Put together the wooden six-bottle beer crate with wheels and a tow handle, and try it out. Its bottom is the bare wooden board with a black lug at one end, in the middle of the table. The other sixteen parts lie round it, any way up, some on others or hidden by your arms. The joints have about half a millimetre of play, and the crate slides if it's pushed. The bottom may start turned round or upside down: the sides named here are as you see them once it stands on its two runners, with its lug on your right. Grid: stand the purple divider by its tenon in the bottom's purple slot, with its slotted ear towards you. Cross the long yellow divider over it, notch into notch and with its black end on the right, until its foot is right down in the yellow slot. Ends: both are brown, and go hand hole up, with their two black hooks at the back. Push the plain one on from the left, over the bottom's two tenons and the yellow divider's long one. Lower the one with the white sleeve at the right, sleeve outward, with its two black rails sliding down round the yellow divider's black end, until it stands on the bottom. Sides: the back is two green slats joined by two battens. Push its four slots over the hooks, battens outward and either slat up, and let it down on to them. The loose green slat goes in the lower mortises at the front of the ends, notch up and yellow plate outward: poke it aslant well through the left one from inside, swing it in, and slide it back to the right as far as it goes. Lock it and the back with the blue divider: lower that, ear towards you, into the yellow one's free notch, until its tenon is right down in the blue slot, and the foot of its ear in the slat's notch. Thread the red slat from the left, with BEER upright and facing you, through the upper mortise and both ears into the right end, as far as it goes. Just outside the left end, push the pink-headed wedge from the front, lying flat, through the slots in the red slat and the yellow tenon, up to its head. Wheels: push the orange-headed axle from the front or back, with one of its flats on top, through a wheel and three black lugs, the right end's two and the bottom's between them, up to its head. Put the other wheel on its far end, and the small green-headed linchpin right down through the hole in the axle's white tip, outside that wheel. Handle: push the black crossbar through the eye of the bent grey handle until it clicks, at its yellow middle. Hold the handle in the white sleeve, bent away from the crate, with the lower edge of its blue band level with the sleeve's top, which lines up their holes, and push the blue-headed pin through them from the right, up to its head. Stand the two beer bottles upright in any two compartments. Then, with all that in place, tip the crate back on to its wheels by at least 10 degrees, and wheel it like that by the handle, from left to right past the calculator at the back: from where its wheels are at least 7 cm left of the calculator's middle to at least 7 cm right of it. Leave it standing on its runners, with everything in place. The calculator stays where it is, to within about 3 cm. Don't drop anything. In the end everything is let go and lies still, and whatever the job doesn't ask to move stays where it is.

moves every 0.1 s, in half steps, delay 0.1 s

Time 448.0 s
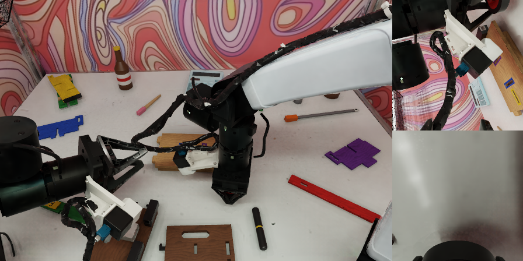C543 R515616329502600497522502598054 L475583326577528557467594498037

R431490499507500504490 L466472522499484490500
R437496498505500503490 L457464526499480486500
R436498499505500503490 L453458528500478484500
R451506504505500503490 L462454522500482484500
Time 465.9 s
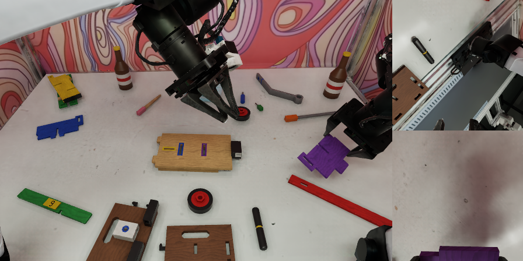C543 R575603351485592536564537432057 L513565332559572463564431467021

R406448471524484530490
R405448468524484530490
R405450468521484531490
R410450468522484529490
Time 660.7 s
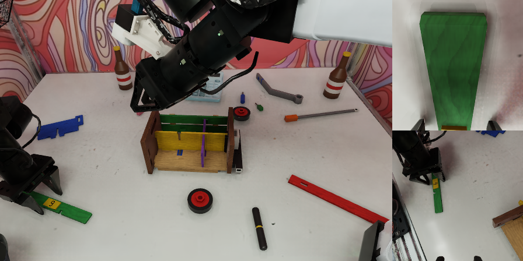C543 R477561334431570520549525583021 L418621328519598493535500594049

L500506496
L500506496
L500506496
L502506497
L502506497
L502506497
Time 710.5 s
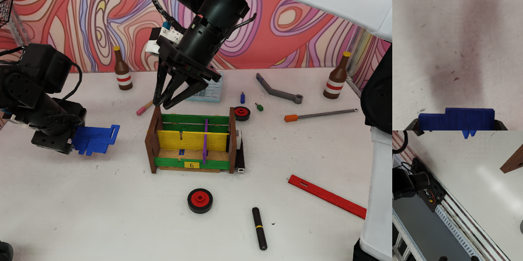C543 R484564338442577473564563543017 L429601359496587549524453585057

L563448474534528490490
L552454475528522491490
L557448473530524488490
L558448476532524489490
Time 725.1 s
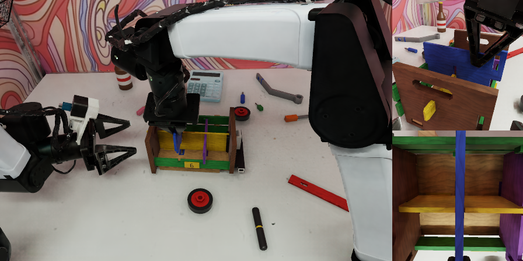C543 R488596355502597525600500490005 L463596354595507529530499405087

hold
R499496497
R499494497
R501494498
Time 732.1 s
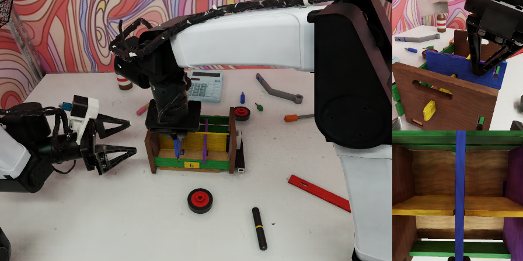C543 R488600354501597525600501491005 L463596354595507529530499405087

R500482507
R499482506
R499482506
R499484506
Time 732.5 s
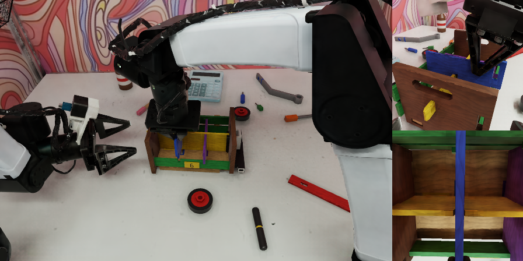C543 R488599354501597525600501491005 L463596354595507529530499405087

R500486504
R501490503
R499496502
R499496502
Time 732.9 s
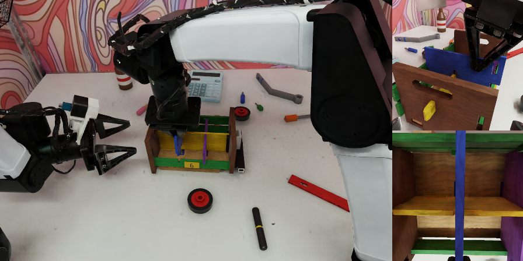C543 R489598355502597525600501491005 L463596354595507529530499405087

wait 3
R499502502
R501506503
R501510503
R501514503
R501516503
R502520501
R501522498
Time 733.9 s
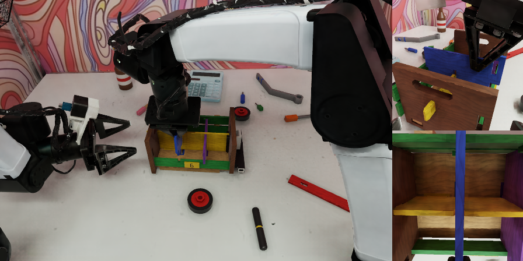C543 R488598355501597525600501491005 L463596354595507529530499405087

R500526496501498498496
R500528496
R500530496
R499522497
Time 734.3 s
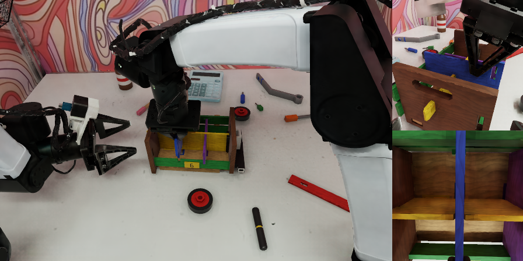C543 R488600355501597525600501491005 L463596354595507529530499405087

R499516497
R499512497
R500512496
R499512497
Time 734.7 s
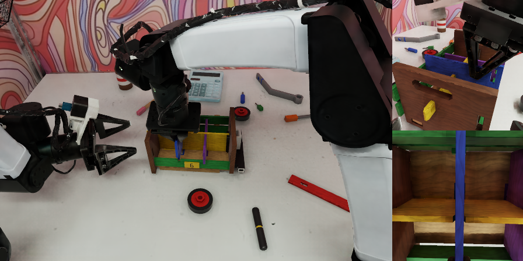C543 R488601355501597525600501491005 L463596354595507529530499405087

R501510498
R503504499
hold
hold
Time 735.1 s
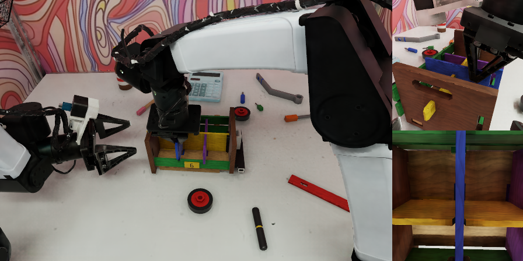C543 R488603355501597525600501491005 L463596354595507529530499405087

hold
hold
R501504498
R500510500
R500510500
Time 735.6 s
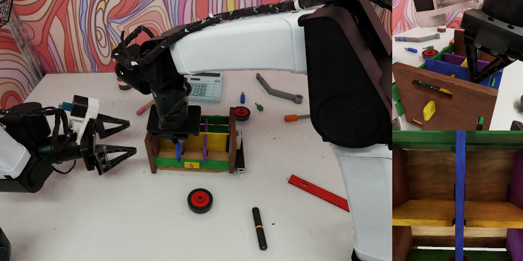C543 R488603355501597525600501491005 L463596354595507530530499405087

R500508500
R500508500
R500510500
R500512500
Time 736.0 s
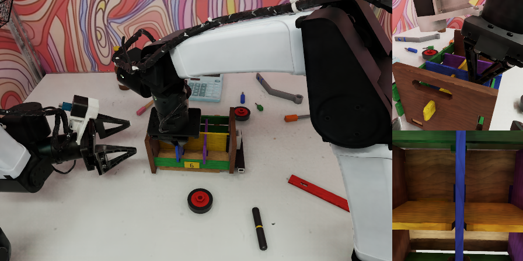C543 R488605355502597526600501492005 L463596354595507529530499405087

R500514500
R500514500
R500510500
R500508500
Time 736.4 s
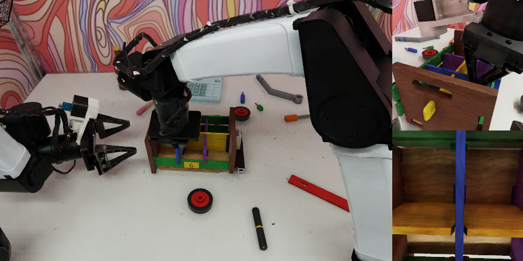C543 R488607355501597526600501492005 L463596354595507530530499405087

R500506500
R500506500
R501506498
R501506498
R501506498
R501506498
R501506498
R501504498
R501506498
R501504498
R500504500
R500504500497502501517
R500504500499502502517
R500504500499500502513
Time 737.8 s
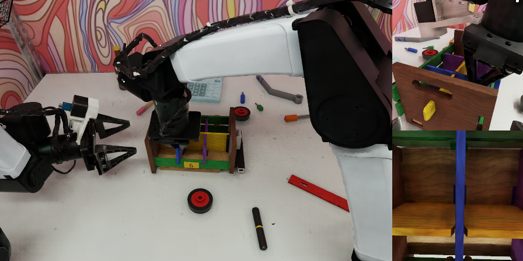C543 R489607355502597526600500492014 L463596354595507529530499405087

R498494499
R495488501
R495488501
R495488501
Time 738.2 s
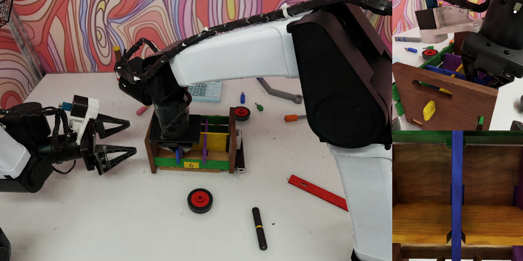C543 R489609354503597525600500492020 L463596354595507530530499405087

R496488500
R495476497
R497464494503498502500
R498454492
R498446492
R496440491
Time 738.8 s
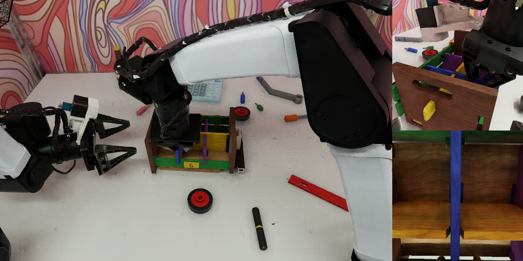C543 R489608354503597525600499492020 L463596354595507530530499405087

R497442489
R500444488
R501446487
R503446488
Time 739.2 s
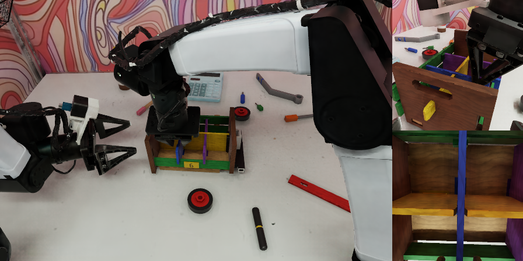C543 R488602353502597525600500493020 L463596354595507530530498405087

R505444487
R513448489503498502500
R522454490
R528460491502494501500 L507494492506502506460
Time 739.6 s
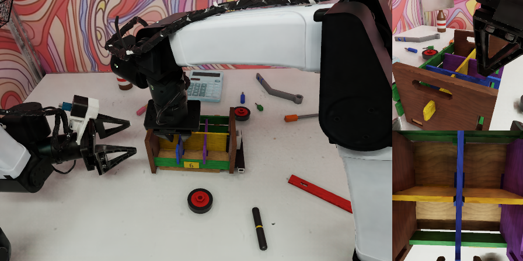C543 R489597352501597525600501493020 L463596354595507530530498405087

R534470490500490500500 L511490485512504512460
R539482488499486497529 L515484479519506518460
R541486489499484497529 L515484474524506523473
R553482489499480497515 L517492471523506525482
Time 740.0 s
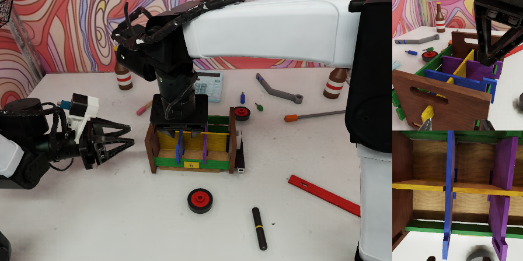C543 R493593350500597526600501496042 L463593352595509529528506404033

R561478487500474500500 L516496472522506529495
R574476485500468500500 L517498475522506529500
R580474482500462500500 L516496477522506529500
R575478483500460500500 L512500479520506525500
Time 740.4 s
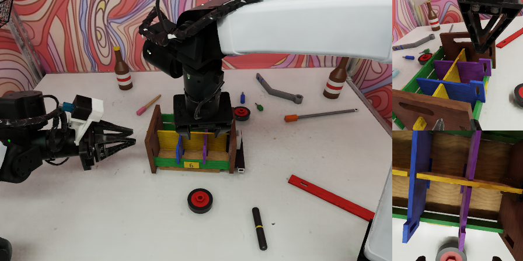C543 R504591347499597524600499507049 L466590347595517527524521405022

R575484483500458500500 L513500478522506526500
R576490482500456500500 L513494478523506527500
R574492481500456500500 L513488478524506526500
R574494481500456500500 L512484479526504527500
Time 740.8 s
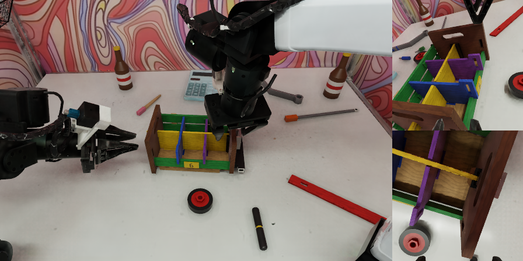C543 R518589344495597523597499523049 L468589343593525526517533407022

R572494479500454500500 L512486479525504528500
R567500481498456499500 L512486479523504527500
R569502477498454499500 L512484479527506529500
R572506475497452498500 L510484478529504530500
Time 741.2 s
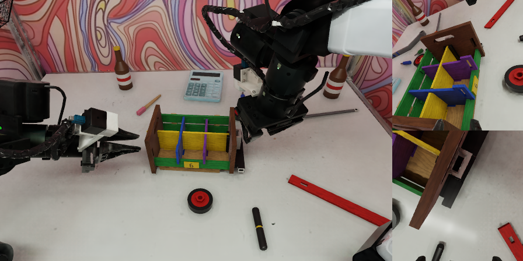C543 R531588342492597522592499538049 L471587339590533527509546412022

R561508475496458500500 L508484482526504527500
R562508473496456500500 L508482479528504528500
R564512473496454500500 L509480480530504529500
R552512475496460500500 L507480483525504524500
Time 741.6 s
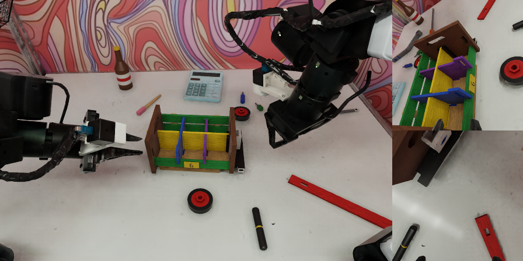C543 R543589340490597520585499552049 L473585335586542528499557418022

R553512473497458501500 L507476483529504526500
R551514472497456501500 L507478483530502529500
R543514474496464502500 L506478485525502524500
R535512476496464502500 L504476489525502521500
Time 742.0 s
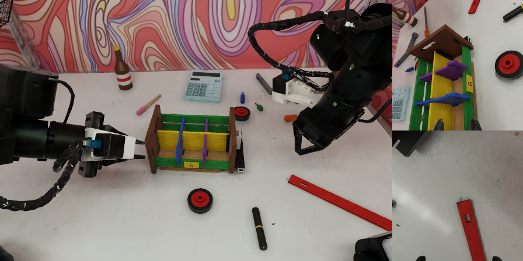C543 R554591337488598518577498563049 L475583330582549530488566426022

R526512478496466502500 L500480493524500519500
R528512479496470502500 L502478492522500518500
R524510479498474503500 L503474490521500515500
R513508482497476505500 L502474497519500511500
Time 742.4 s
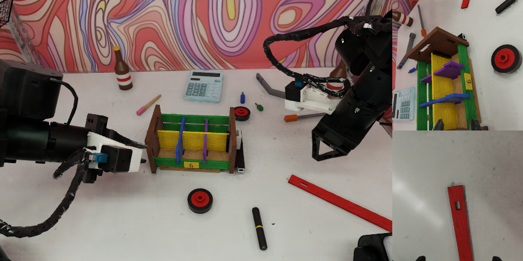C543 R561592336488598515570498572049 L476582328578554533480570432022

R508508482497480505500 L500476500517500507500
R505508484497482505500 L502476501515500506500
R507510483497484505500 L504474498514500504500
R507508483497486505500 L506470497514502504500
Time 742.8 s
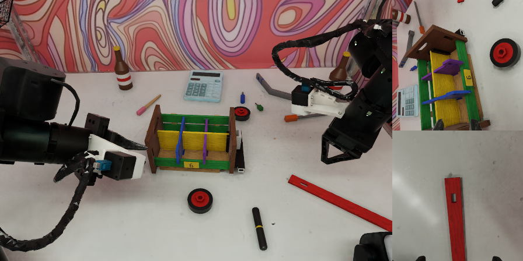C543 R564593335487598514564497576049 L476582327574557535475572435022

R507508483497486505500 L505470499514502504500
R502506485496488507500 L504472500512500503500
R496506486496490507500 L504474500512500500500
R491504488496492507500 L503478502508500498500
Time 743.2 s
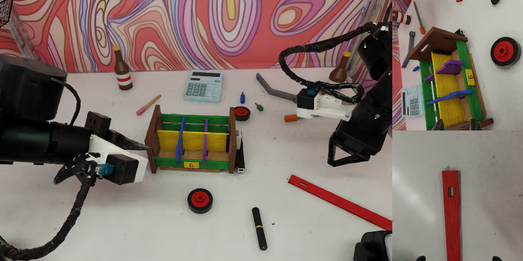C543 R567594334487598514561497579049 L477581326573558537473574438022

R491504488496494507500 L503478502508500498500
R491504488496496507500 L503476502506502497500
R491504488494496506500 L503476502506502497500
R493504489495498504500 L504478500506502497500
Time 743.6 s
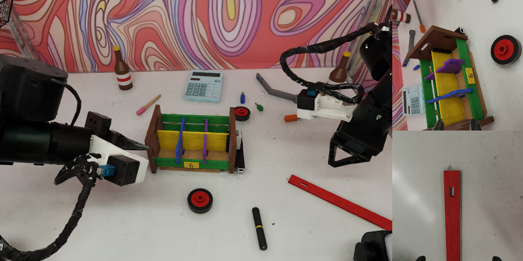C543 R566594334486598513560498580049 L477581326572558538472574439022

R493502492 L503484499
R496502495 L501492498
hold
hold
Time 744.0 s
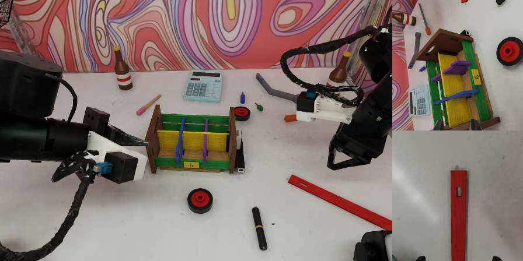C543 R566595332484598512559500581049 L477578326573556538473576441022

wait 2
R495522504
R490546506500498500500
R487570511
R485578521
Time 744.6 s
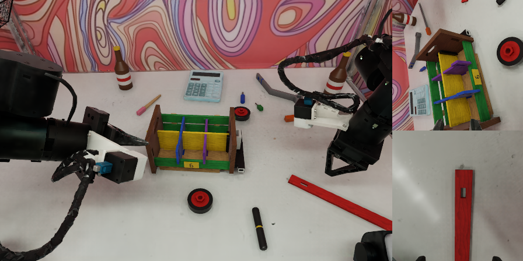C543 R565599331484598509558502581049 L477578326573556538473576441022

R486574531507502500500
R487566534510504499500
R490554538512504500500
R492546534510504499500
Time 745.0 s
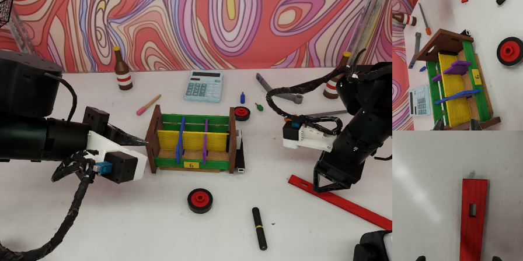C543 R562612331483598507557504582049 L477578326573556538473576441022

R494534531510504499500
R494528526508502498500
R496524523507502500500
R497522521505502499500
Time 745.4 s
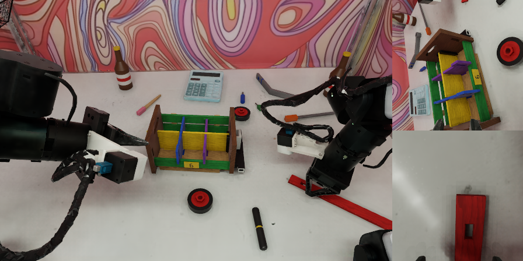C543 R561617333483598510557502582049 L477578326573556538473576441022

R497522517
R498518515
R497518512
R497518512
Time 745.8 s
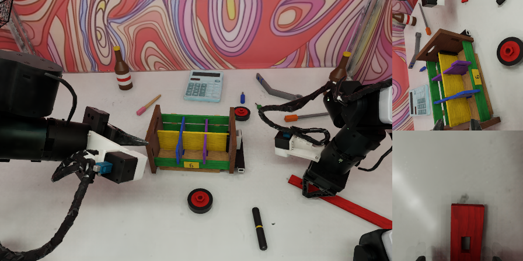C543 R561620334483598511557501582049 L477578326573556538473576441022

R497518512
R498512511
R498508511
R499506509
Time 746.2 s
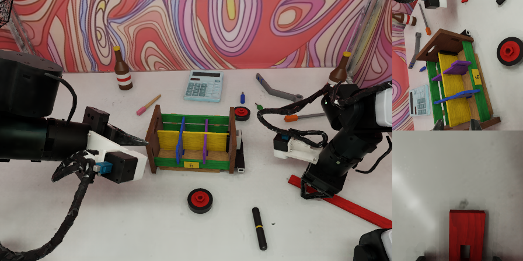C543 R560622335483598511557501582049 L477578326573556538473576441022

R500506507
R499506506
R499506506
R500506507
R500508507
R499506506
R499506506
R500506507
R500506507
R499506506
R499506506501502498460
R500506507501502498460
R500506504501502498470
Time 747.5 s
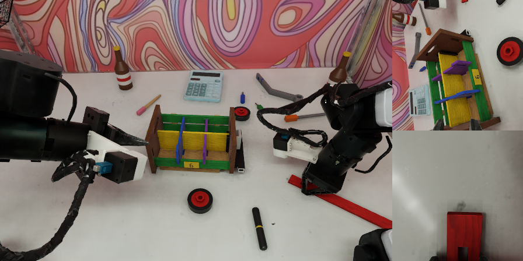C543 R560622335483598512558500582027 L477578326573556538473576441022

R501506503499502497477
R501506503498502499477
R502506501498500499477
R502506501
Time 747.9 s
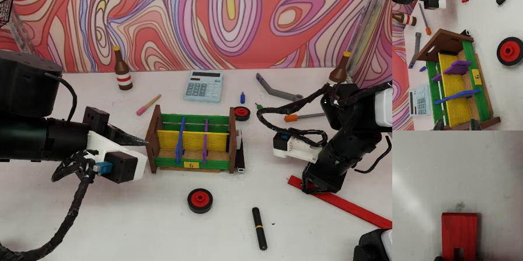C543 R560622335483598512558500581024 L477578326573556538473576441022

R500506500
R502506501
R502506501
R500506500
R500506500
R502506501
R502506501
R500506500
R500506500
R500506500
R502506501
R502506501
R500476500
R500446500
R477406500494500503490
R451376501489502507490
R422372491477504512490
R407382473463508516490
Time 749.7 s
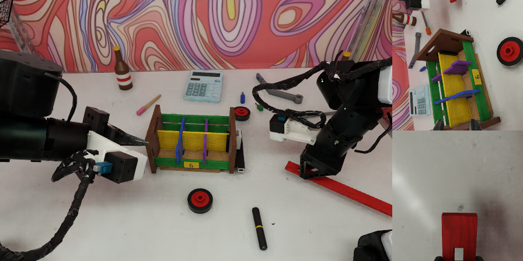C543 R555609338481598511556502583024 L477578326573556538473576441022

R395402462451512516490
R389414456444514516490
R397432458448516514490
R408446463453516514490
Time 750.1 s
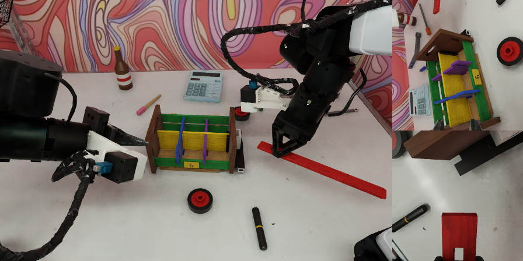C543 R537593337474596494555520581024 L477578326573556538473576441022

R439462469464516509490
R441470475466514510490
R433472480468510511490
R420478483467508513490
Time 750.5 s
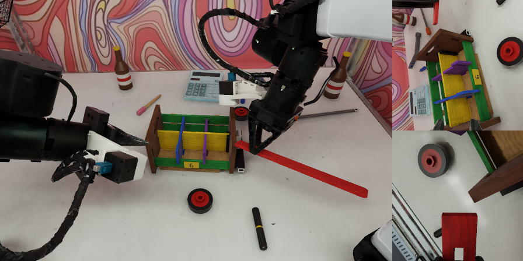C543 R526589334468592478557537573024 L477578326573556538473576441022

R416484486467508513490
R441486486476508509490
R448490490478508510490
R451492492481508510490
